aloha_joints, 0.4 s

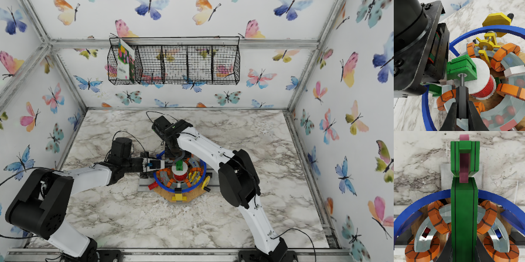R joints 45 130 118 -66 13 43, 370 11 113, 30 -1 -95, 0 -100 1, 22. L joints -18 94 42 12 47 64, 322 74 118, 28 -85 -44, -87 -2 -50, 15. Camera -122 -60 883, 63 0 -78, 0 -100 0
[-0.318, 1.634, 0.730, 0.215, 0.822, 1.119, 0.16, 0.780, 2.263, 2.053, -1.160, 0.230, 0.750, 0.23]

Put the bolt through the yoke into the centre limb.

[-0.313, 1.643, 0.793, 0.079, 0.857, 1.119, 0.00, 0.783, 2.257, 2.047, -1.154, 0.241, 0.748, 0.20]
